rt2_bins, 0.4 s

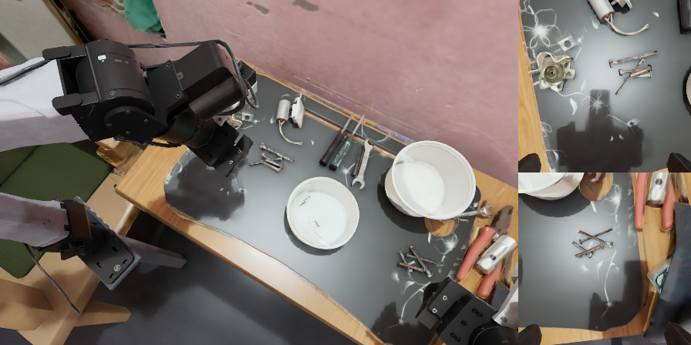R 316 -261 166, 40 3 -91, 3 -100 -1, 92. L 304 187 167, 41 -2 -91, -3 -100 0, 92. Camera 165 -11 619, 27 22 -94, 64 -77 0

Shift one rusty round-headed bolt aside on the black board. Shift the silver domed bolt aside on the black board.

0 133 137 114 128 128 128 0 132 109 112 128 130 128 0
